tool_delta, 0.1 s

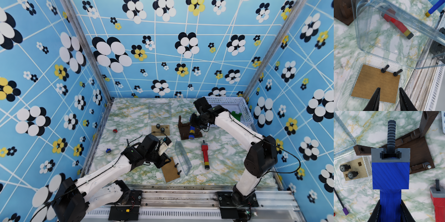R 159 724 487, -25 91 33, 92 33 -20, 26. L 3 760 290, 68 71 16, 54 -35 -76, 24. Camera 896, 0 77 64, 100 0 0

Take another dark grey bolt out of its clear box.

R501510550486500472474 L488502526504512529499
